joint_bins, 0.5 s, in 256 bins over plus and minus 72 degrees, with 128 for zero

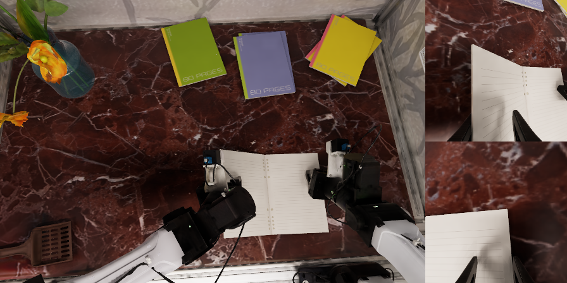R joints 1 71 22 -11 -5 10, 258 -287 18, 50 9 -86, -10 -98 -16, 41. L joints -62 101 56 -6 -20 -60, 246 -54 73, 56 -37 -74, -6 -91 42, 40. Camera 154 8 758, 27 -3 -96, -6 -100 2

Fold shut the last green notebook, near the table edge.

129 128 128 127 129 129 123 132 118 120 147 136 107 106
